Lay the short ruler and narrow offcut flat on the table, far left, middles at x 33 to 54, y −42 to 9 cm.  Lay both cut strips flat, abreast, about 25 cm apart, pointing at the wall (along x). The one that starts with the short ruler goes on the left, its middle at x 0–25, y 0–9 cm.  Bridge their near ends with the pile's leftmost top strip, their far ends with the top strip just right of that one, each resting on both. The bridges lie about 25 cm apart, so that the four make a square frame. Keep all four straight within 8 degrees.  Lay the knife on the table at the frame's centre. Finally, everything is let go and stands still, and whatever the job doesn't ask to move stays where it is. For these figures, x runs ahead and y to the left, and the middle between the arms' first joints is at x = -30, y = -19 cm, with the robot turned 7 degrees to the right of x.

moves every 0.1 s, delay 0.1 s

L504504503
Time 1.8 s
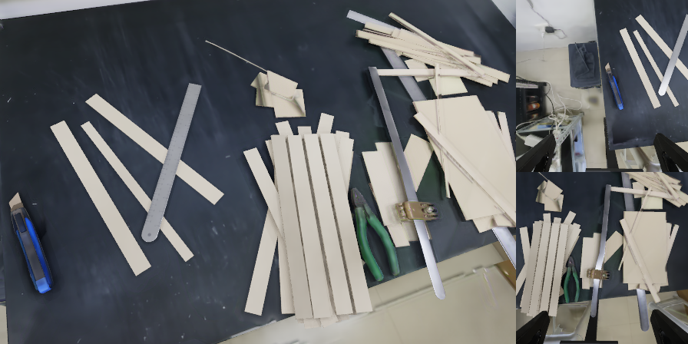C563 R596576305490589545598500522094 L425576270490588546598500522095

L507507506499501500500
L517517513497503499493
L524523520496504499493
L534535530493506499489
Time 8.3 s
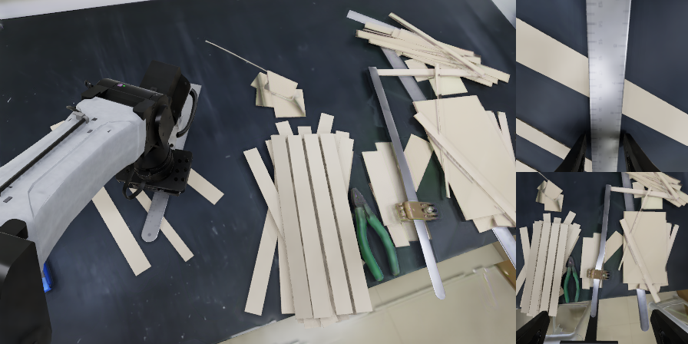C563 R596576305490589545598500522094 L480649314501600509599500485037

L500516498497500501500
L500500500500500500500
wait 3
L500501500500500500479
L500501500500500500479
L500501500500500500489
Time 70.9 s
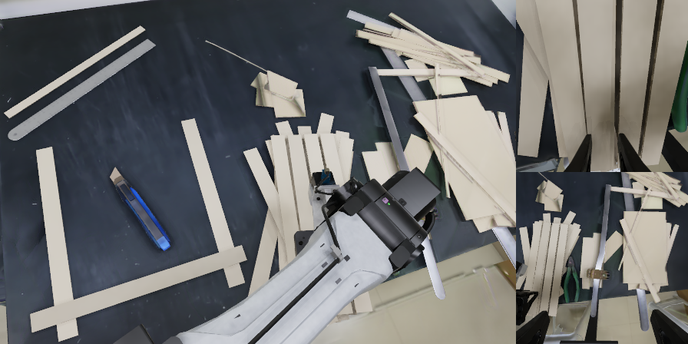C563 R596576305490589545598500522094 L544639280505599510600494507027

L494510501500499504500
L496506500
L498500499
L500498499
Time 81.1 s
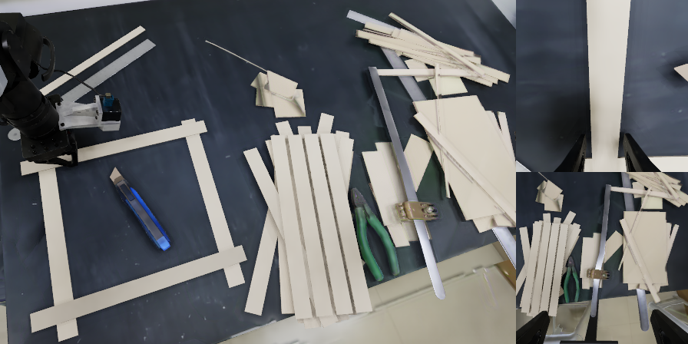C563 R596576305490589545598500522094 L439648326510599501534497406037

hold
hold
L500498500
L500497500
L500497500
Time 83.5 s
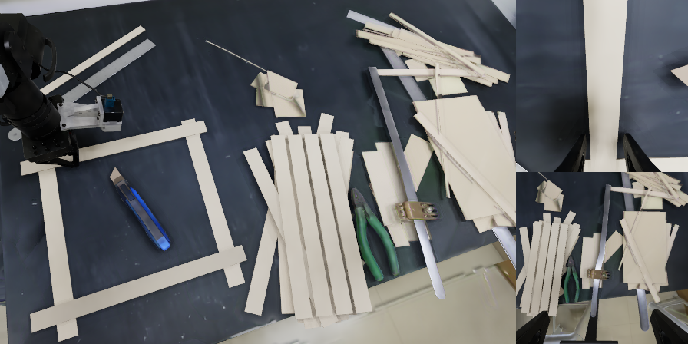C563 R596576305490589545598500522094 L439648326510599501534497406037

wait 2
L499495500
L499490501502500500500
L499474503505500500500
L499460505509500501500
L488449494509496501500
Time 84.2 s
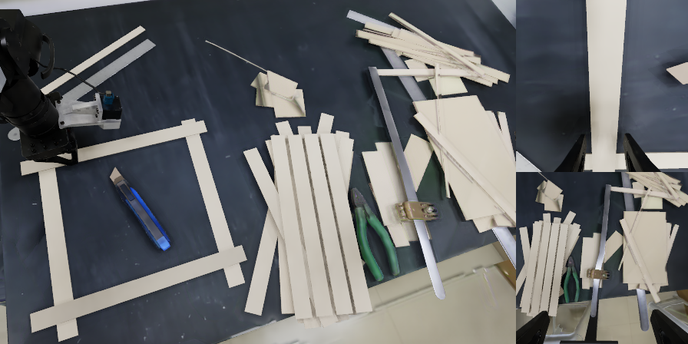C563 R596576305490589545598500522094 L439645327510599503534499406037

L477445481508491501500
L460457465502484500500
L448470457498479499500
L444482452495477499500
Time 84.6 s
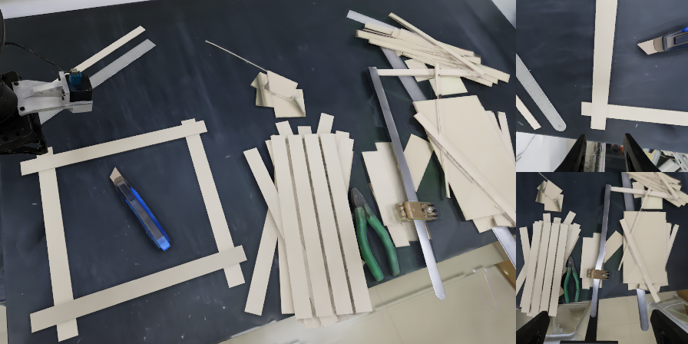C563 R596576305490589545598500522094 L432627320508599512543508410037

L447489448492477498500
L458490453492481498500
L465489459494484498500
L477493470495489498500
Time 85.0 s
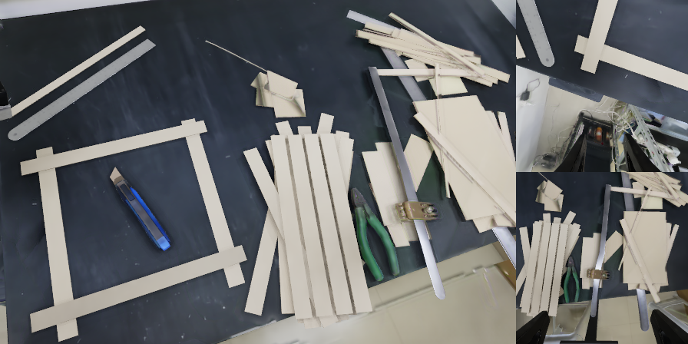C563 R596576305490589545598500522094 L414621305507599509563503423037

L485496477495492498500
L493501487496496498500
L498503492497498498500
L500503496
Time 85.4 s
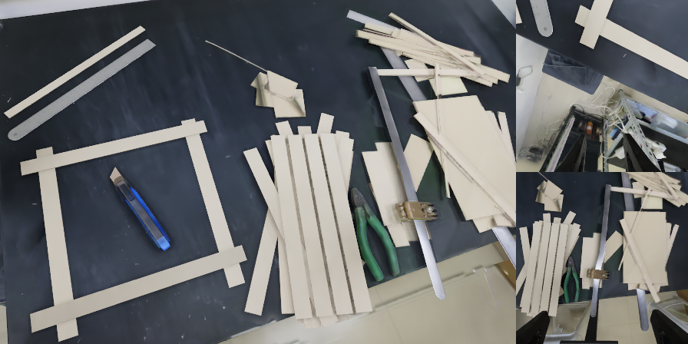C563 R596576305490589545598500522094 L409618299507599508569501428037

L500503497
L499503497
L499503497
L499502497
L500502498
L501503499
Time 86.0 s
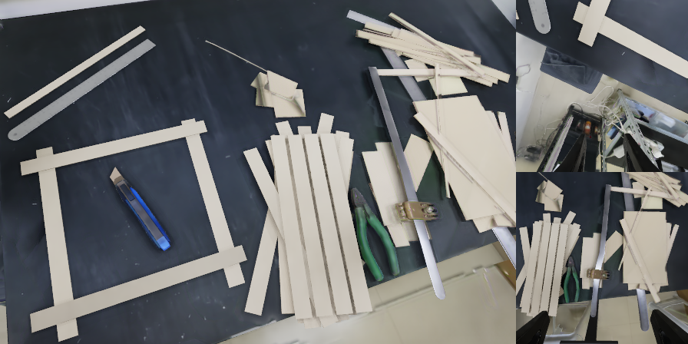C563 R596576305490589545598500522094 L409618298508599507570499429037

L501502500
L501502501
L501502501
L501502501
L500502501
L500502501
L500502501
L500502501
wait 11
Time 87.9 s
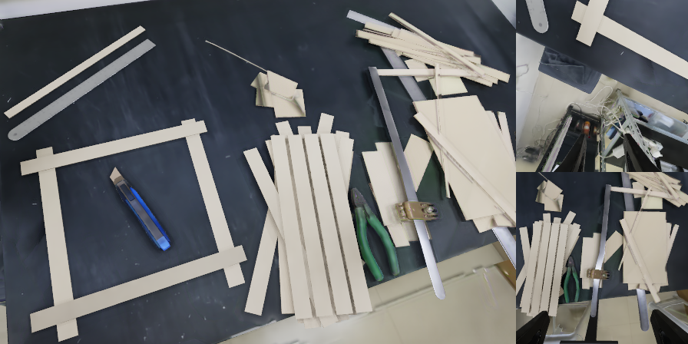C563 R596576305490589545598500522094 L409619298508599506570498429037

hold
hold
hold
hold
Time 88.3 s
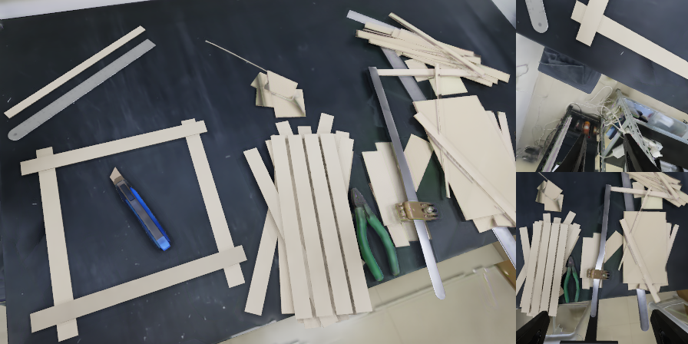C563 R596576305490589545598500522094 L409619298508599506570498429037

hold
hold
hold
hold
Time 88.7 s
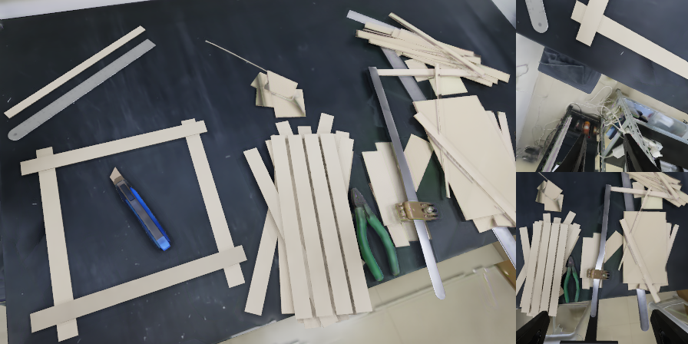C563 R596576305490589545598500522094 L409619298508599506570498429037

done
